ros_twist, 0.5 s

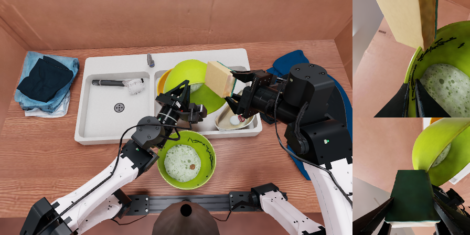R 281 -106 421, 68 64 -37, -58 15 -80, 55. L 314 -1 365, 85 -51 12, -9 -37 -93, 7. Camera 3 19 887, 38 2 -93, -3 -100 -4

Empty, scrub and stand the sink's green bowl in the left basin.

right_twist: {linear: {x: 0.012, y: -0.013, z: 0.042}, angular: {x: 0.01, y: 0.00, z: 0.00}}
right_gripper: {position: 0.014}
left_twist: {linear: {x: 0.000, y: -0.004, z: 0.000}, angular: {x: 0.00, y: 0.01, z: -0.02}}
left_gripper: {position: 0.000}
